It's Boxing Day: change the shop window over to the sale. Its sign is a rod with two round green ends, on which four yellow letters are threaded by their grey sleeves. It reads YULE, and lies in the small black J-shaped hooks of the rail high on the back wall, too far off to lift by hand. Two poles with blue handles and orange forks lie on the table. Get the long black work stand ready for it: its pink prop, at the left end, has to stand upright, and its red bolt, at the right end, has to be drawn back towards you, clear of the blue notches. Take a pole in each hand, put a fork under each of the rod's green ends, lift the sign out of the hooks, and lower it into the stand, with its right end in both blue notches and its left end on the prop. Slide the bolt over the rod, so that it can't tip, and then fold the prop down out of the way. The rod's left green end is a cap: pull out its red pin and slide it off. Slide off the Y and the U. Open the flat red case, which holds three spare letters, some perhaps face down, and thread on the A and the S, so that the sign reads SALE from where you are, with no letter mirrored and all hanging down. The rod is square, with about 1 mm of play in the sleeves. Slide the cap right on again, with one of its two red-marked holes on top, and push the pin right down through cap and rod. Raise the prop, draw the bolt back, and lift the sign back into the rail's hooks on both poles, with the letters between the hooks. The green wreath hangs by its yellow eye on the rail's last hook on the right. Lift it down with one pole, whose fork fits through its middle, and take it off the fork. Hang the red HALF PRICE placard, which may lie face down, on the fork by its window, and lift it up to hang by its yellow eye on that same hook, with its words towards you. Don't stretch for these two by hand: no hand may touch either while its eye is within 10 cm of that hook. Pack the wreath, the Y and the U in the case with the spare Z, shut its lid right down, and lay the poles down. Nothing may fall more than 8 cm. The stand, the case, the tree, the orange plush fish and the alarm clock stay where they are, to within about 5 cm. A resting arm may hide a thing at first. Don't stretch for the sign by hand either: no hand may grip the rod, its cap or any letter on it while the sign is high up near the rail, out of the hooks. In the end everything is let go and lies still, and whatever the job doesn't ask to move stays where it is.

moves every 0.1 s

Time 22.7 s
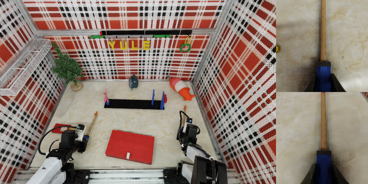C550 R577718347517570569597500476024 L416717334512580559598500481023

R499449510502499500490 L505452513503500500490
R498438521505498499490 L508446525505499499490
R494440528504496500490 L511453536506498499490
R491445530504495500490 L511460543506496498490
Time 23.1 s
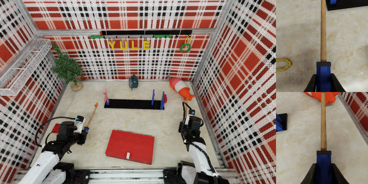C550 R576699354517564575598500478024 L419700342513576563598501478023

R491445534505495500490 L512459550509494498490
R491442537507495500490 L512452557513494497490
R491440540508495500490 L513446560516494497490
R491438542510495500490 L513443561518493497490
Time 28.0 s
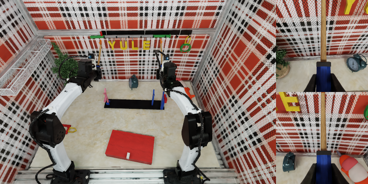C550 R540646424497529596600499503024 L435645423506543590600501493024

R496477497 L499474500500500499490
R497484497 L499484498
R497489497497500500490 L500490498496501500490
R497487496 L501488497497501500490
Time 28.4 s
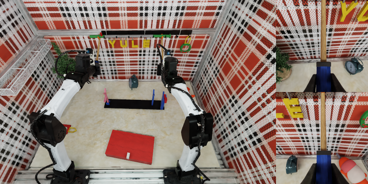C550 R540638424497529596600500503024 L435636423506542591600501493024

R497482494 L503482496
R497475494 L503476495
R497471494 L503471495
R497470494 L503471495
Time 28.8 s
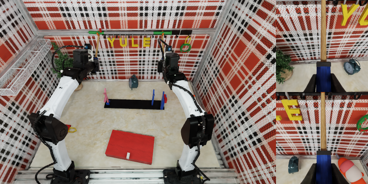C550 R540630423497530595600500503024 L435628423507541591600500492024

R497473494 L503475494
R496484496 L503487495
R496494497 L503498496497501501490
R496501498 L504505497496501501490
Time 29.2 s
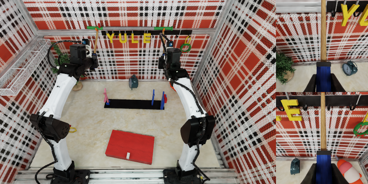C550 R540625422497530595600500503024 L435623422507542591600500492024

R496502499 L504505499497501501490
R496499499 L504500500
R496495499 L504497499
R496493498 L503495500
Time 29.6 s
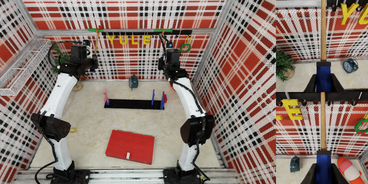C550 R540627423498532595600500503024 L435624422507544589600501492024

R497493499 L502496500
R497494499 L501497500
R499493499
R500493499
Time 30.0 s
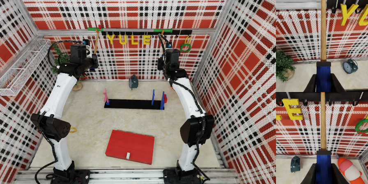C550 R539627422497532595600500503024 L435623422507543590600501492024

R500494499
R500494499
R500495499
R500496499
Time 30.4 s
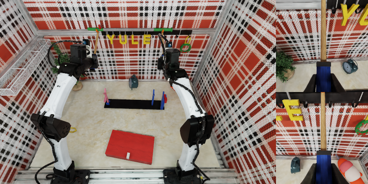C550 R539626423497531595600500503024 L435623422507543590600500492024

R500497498
R500498498
R500498498
R500498498
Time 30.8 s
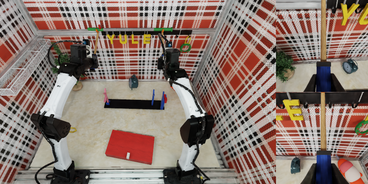C550 R539626423497531595600500503024 L435623422507543590600501492024

R500498498
R500498498
R500499498
hold
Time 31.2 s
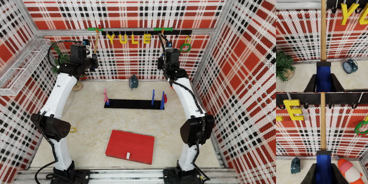C550 R539625422497530595600500503024 L435623422507543590600501492024

hold
hold
R500503501
R500504501
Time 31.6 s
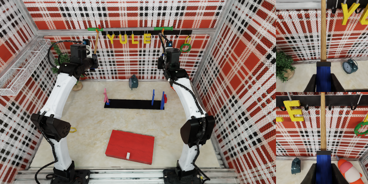C550 R539624422497530595600500503024 L435623422507543590600501492024

R501504501
R500504501
R500504501
R500503501
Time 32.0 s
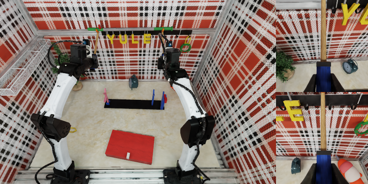C550 R539624422497530595600500503024 L435623422507543590600501492024

R501503501
R500503501
R500502501
R500502501
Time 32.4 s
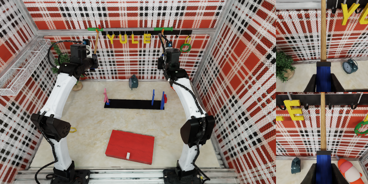C550 R539625422497530595600500503024 L435623422507543590600501492024

hold
hold
hold
hold
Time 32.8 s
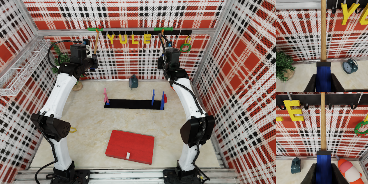C550 R539625422497530595600500503024 L435623422507543590600501492024

hold
hold
hold
hold
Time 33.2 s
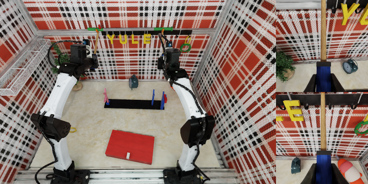C550 R539625422497530595600500503024 L435623422507543590600501492024

R500498496 L500497496
R500495491 L500494492
R500492485500501499490 L500490487
R500489480 L500488482
R500486471 L498486473
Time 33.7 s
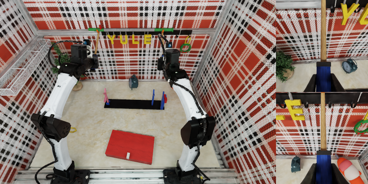C550 R539625420498531595600499502024 L436623421508544590600501491024

R500484465 L497484464
R501487460499501500490 L495485456500499500490
R501491458 L496486453500499500490
R501500456497501500490 L495494453499499499490
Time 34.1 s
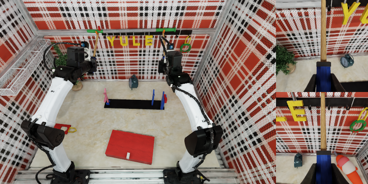C550 R539621411498530595600499503024 L436621411508545589600501490024

R501509455495501500490 L495503454497498499490
R500521459494502500490 L494516460496498499490
R499529464494502500490 L494525465496498499490
R500526475495502500490 L494521475497498499490
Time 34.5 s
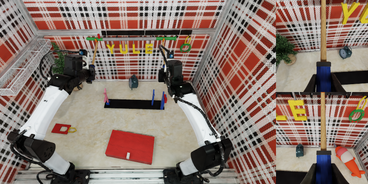C550 R538628396498536593600498503024 L436627398508550586599502490024

R500526479496503501490 L494522479498498499490
R500525479498503501490 L494521479499499499490
R500520480499503501490 L494518480
R501518478499503502490 L494519477499499498490
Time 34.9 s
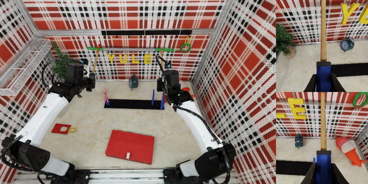C550 R537639390499542591600497503024 L435637392508554584599502489024

R501517478500503502490 L495520477499499498490
R502515480500503502490 L496518479
R502518477499503502490 L496521477498499498490
R501519476499504502490 L496522475498499498490
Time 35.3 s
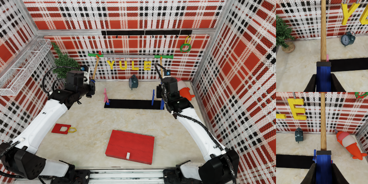C550 R536646383499545589600497502024 L434644387508557582599502489024

R501517478499504502490 L496519477498499498490
R502519476498504502490 L496520473497499498490
R502520474497504502490 L496521471497500498490
R503519476497504501490 L496521473496499498490
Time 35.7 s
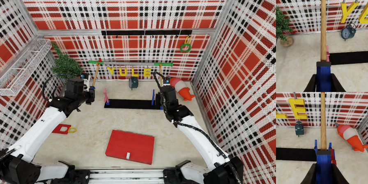C550 R535652376499548588600498502024 L433650380509559580599501488024

R503520473496504501490 L496523471495499498490
R504524470495504500490 L497524469495499498490
R505523472494504500490 L496524471494499499490
R505527470493504499490 L495526468494499499490
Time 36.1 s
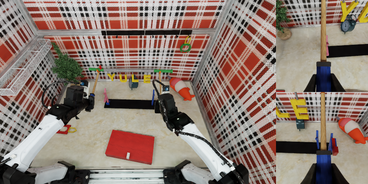C550 R534659367499551586600500502024 L433657372510563577599500488024

R505529469492504499490 L495528467493499499490
R506527473493504498490 L495528470493499500490
R507532476493504498490 L495532474493499500490
R508533481494505498490 L495534479493499500490
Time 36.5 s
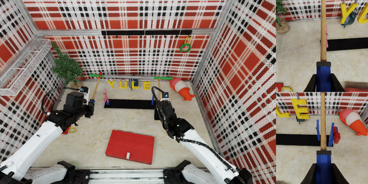C550 R533666359499555583600500502024 L433664365511566574599499487024

R508529485495504498490 L494532482494498500490
R508525490496504499490 L495528487496498500490
R508520495498505499490 L497523492498498499490
R507520497499505500490 L496521494499497499490
